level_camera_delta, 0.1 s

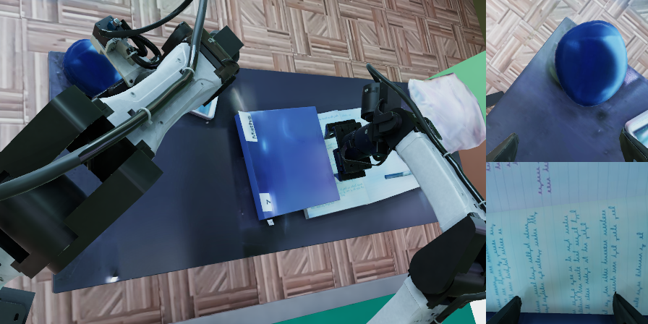R 630 691 295, 26 96 9, 26 2 -97, 80. L 137 644 304, -27 93 26, 67 -1 74, 91. Camera 726, 47 83 29, 87 -50 0

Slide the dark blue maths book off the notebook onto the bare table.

R463512490496496510500 L500500500500500500501
